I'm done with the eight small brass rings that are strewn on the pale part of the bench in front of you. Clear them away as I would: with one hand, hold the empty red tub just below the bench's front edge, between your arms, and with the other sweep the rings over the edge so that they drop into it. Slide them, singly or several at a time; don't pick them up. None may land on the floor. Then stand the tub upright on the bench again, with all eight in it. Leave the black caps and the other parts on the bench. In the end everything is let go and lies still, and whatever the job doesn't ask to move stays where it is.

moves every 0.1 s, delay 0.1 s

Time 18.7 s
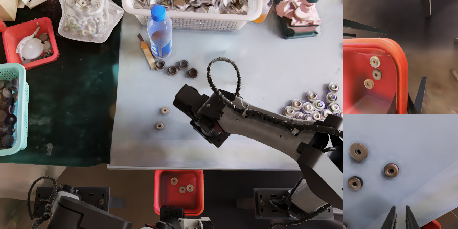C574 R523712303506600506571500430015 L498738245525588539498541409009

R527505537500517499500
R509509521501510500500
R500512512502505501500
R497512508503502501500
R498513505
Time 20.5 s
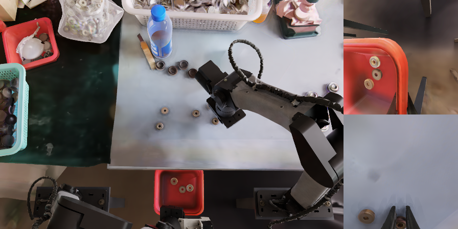C574 R533719315508600505556500417015 L498738245525588539498541409009

R493500495500496500500
R486500490500493500500
R472500479500487500500
R461499470500482500500
R455499461500478500500
R455499456499477501500
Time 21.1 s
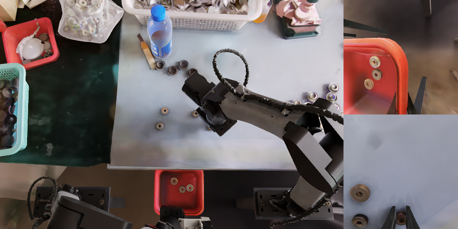C574 R524719308507600506568500427015 L498738245525588539498541409009

R458499452499477500500
R461499450499477500500
R464499447499476500500
R467499445499476501500
R473498448499478501500
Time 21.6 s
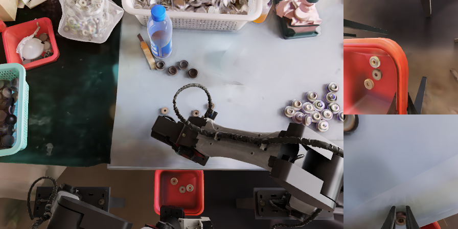C574 R507719286505600508589499454015 L498738245525588539498541409009

R478498451499480501500
R490486478499495501500
R499473502499508501500
R511469537499518501500
R517467561500522502500
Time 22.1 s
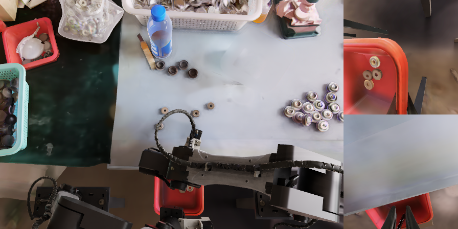C574 R503718275506599509594498467015 L498738245525588539498541409009

R525475575500522502500
R528482579500520502500
R526490578500517501500 L493500500
R525498576499516500500 L486500501
R518508557499516500500 L475500502
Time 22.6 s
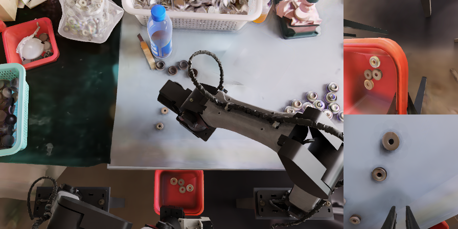C574 R513712308506600508577500436015 L497739245525588539497541409009

R512513540499516500500 L467499502
R504514519499510500500 L472496500
R495514509500505502500 L480495499499498496492
R493506506502502503500 L491495499499498496492
R493501505502501503500 L496496500499498496492
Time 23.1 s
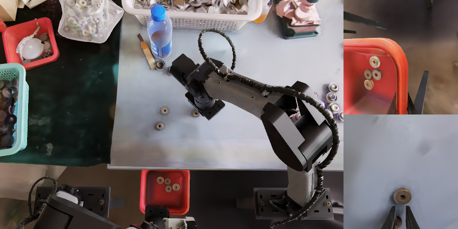C574 R518719321510599504565497424015 L486739245523589540495542410009

R495500502 L499496500499498497492
R497499501 L499497500499498497492
R498500500 L498497500499498498492
R498499500 L498497500
R498499500 L499497500
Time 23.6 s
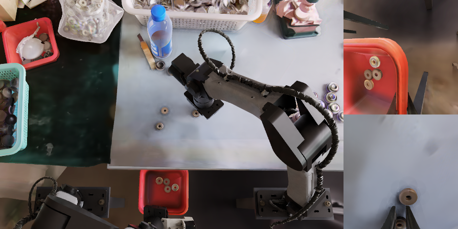C574 R518719322508600506565499424015 L486739245524588540497542409009

hold
hold
hold
hold
hold
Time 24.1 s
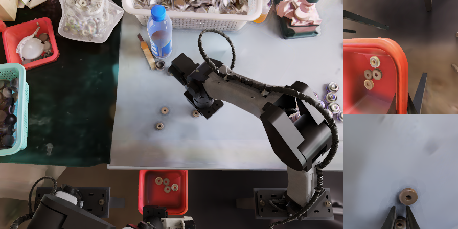C574 R517719321508600505565499424015 L486738245525588540498542409009

hold
R492499494500497500500
R485499489500495500500
R471499475500489500500
R460499464500484500500
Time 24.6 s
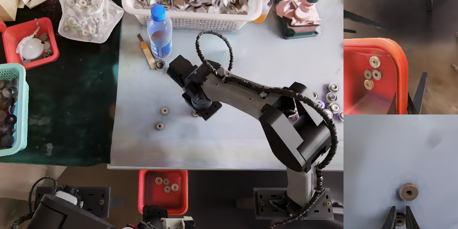C574 R515719319507600505567499426015 L486738245525588540498542409009

R455499453500480500500
R454499448500479500500
R458499445500479500500
R462499443500479500500
R466499441500479500500
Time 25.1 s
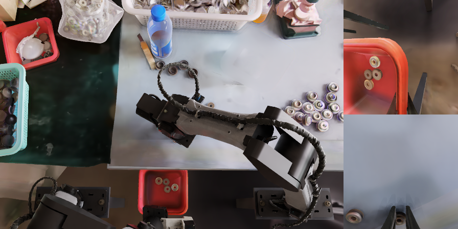C574 R497719298505600507585499448015 L486738245525588540498542409009

R469499439500479500500
R475499442500480500500
R480499446500482500500
R494487474500495500500
R505475498500508500500
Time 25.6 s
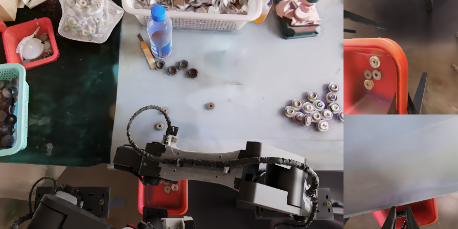C574 R487719273503600508597499475015 L486738245525588540498542409009

R523472527501517500500
R535470546501521501500
R546475555501522501500
R554484556501521500500
R556493554500519499500
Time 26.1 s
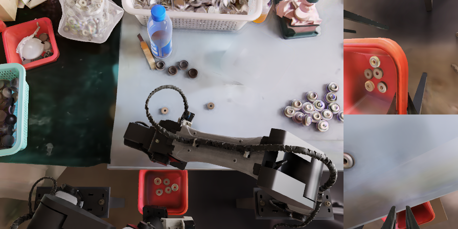C574 R496712287504600507588500453015 L486738245525588540498542409009

R554495553500517499500
R551494555501516500500
R549493555502515501500
R547495554502514501500
R545497554502514501500
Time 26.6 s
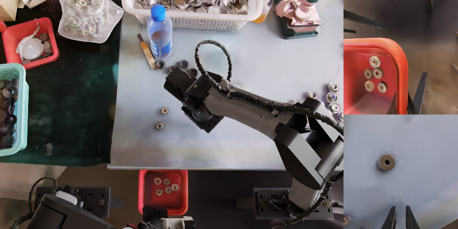C574 R518713312508600504569497428015 L486738245525588540498542409009

R532500544503514501500
R521504533502515500500
R510512516501509500500
R501516508501504500500
R499515504
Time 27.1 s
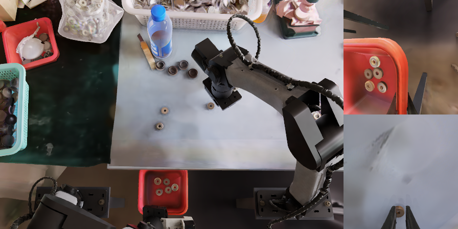C574 R530714326508600503553498415015 L486738245525588540498542409009

R500515502
R502512500
R502508500
R501505500
R502504499
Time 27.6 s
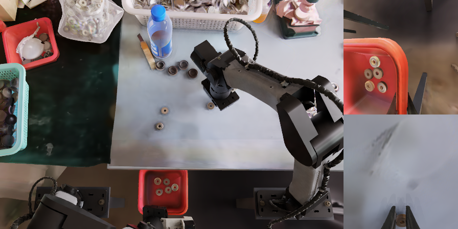C574 R529718327507600504553500415015 L486738245525588540498542409009

R502504498
R502503498
R502503498
R502502498
R502501499
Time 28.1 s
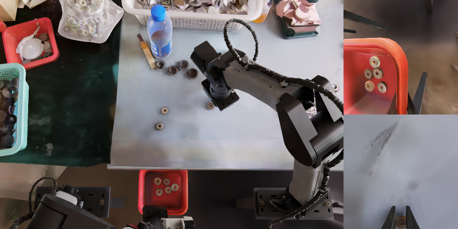C574 R529719327507600504553500415015 L486738245525588540498542409009

hold
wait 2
R493499496501497499500
R485499491501494499500
R470500480500488499500
R457499470500484500500
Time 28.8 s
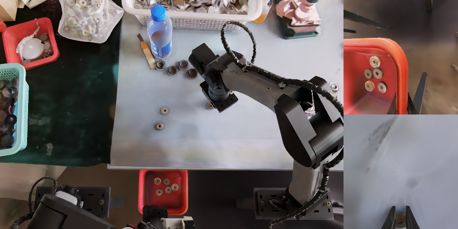C574 R527719325508600504555499417015 L486738245525588540498542409009

R451500461500480500500
R449500456500479500500
R452500452500478500500
R455499450500478500500
R459499447500478500500
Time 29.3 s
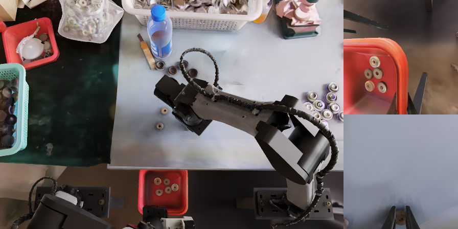C574 R507719307506600506577499437015 L486738245525588540498542409009

R462499445500479500500
R466499442500478500500
R469499440500478500500
R475499443500480500500
R480499447500482500500
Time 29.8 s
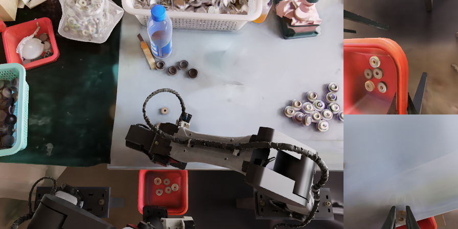C574 R492719283504600508593499464015 L486738245525588540498542409009

R488487475500493500500
R495474500500503500500
R498470532500511500500
R499471553500514501500
R502481565500514500500
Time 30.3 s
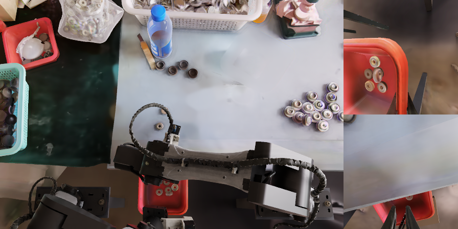C574 R488714278502600509595501469015 L486738245525588540498541409009

R504492567499513498500
R504500564499510497500 L489500501
R502503562499509497500 L478500501
R501507546499508498500 L462500502
R501512533499509499500 L454501503
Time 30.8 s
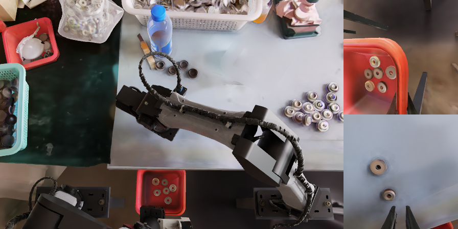C574 R487713307504600508585501448015 L482738245526588539496541409009

R502515514499505498500 L457501504
R499515504 L463501504500496499492
R496508501 L478500504500496498492
R495502502 L488501505500496499492
R496499501 L494501506501496500492
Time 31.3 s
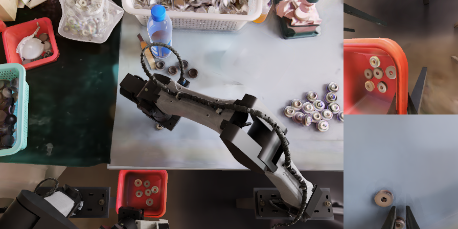C574 R488719313507600506582498443015 L469738244527588538495541409009

R497499501 L495501505501497500492
R497499500 L495501505
R498499500 L495501505
R498499500 L495501505
R498499500 L497501504
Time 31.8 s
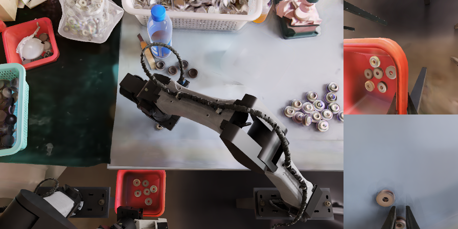C574 R488719313506600507582499442015 L468738244527588538497541409009

R498499500 L498501502
R498499500
R498499501
hold
hold
hold
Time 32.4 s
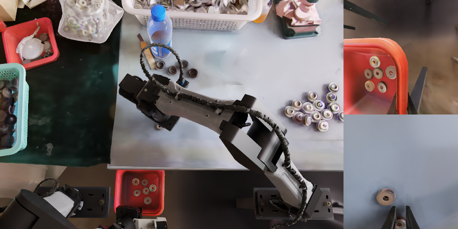C574 R488719313506600507582499443015 L468738245527588539498541409009

hold
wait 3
R496500493500498500500
R491500486500496500500
R481500470500491500500
R474500458500487500500
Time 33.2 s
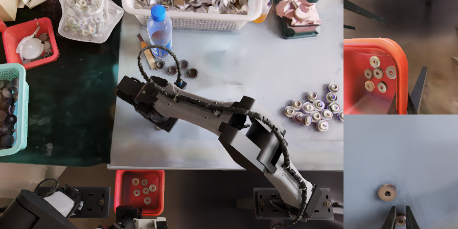C574 R486719311506600507583499445015 L468738245527588539498541409009

R470500447499484500500
R470500443499483500500
R474500441499483500500
R477500441499483500500
R482500444499485500500
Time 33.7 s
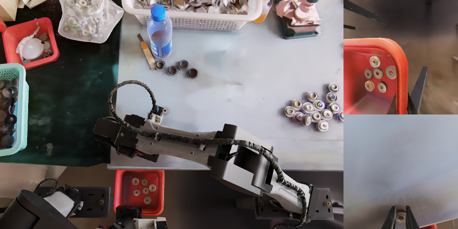C574 R474719288504600509594499466015 L468738245527588539498541409009

R486501449499486500500
R496488476499497500500
R505476501499507500500
R517472533499514500500
R527473554499517500500
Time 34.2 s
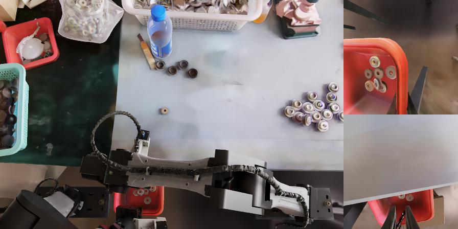C574 R469717273503600509597499477015 L468738245527588539498541409009

R536478566499518500500
R537480569500517501500
R536482567500514502500
R536485565500513501500
R534488564500512501500
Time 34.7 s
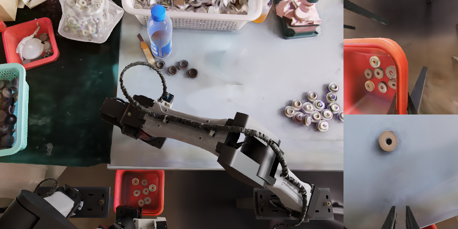C574 R481714302506599508587498451015 L468738245527588539498541409009

R531492564500512502500
R525505548499511501500
R521519532498511498500
R513525513497507498500
R502522502498503499500
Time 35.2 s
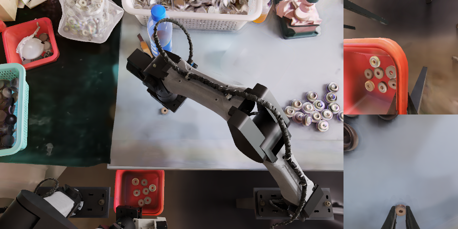C574 R492714325507600507576499435015 L468738245526588539498541409009

R498512500
R500506499
R501505498
R502504497
R502504497
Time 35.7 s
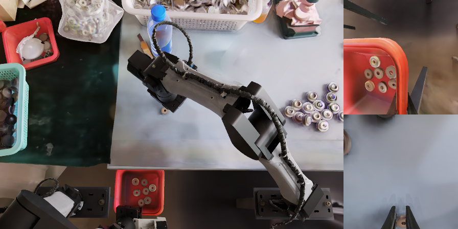C574 R492718326507600507575500434015 L468738245526588539498541409009

R503504497
R503504497
R502504497
R501502498
hold
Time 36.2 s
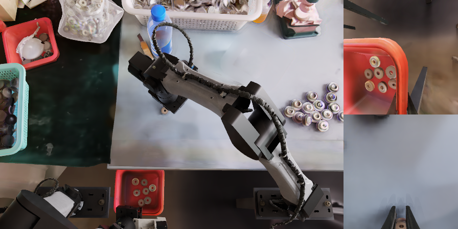C574 R492719326508600506575499434015 L468738245526588539498541409009

hold
hold
hold
R494499493500497501500
R487499486500495501500
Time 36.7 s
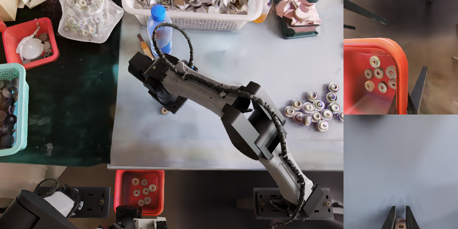C574 R492719325507600506575499434015 L468738245526588539498541409009

R475498471500490501500
R464496458501486501500
R458496446501482501500
R458497440500481501500
R462497438500481501500
